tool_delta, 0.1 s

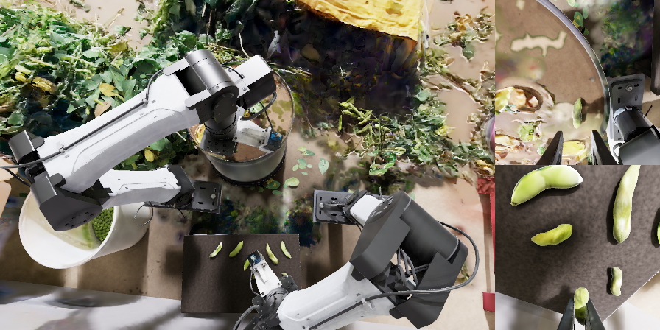R 33 731 -154, 0 100 0, 87 0 50, 11. L -76 568 188, -2 100 -1, -25 -1 -97, 29. Camera 927, -5 97 23, 100 6 0

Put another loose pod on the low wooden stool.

R501502500499500500499 L500500500500500500501
